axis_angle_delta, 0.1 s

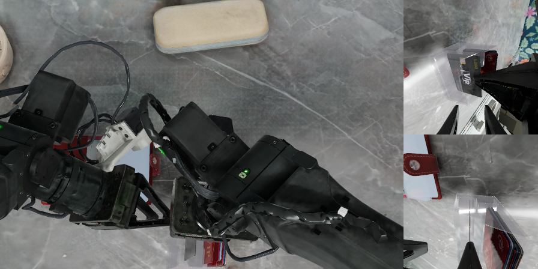R 291 -2 63, 3 27 -96, -12 -96 -27, 0. L 295 51 85, -23 -73 -64, -17 -62 77, 32. Camera 156 1 752, 34 -2 -94, -6 -100 0

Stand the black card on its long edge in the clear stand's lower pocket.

right position: -0.3 0.2 -0.3; rotation: -0.73 0.48 0.48 0.5; gripper: 0.0
left position: 0.0 0.0 0.0; rotation: 0.68 -0.73 0.06 0.1; gripper: 3.2
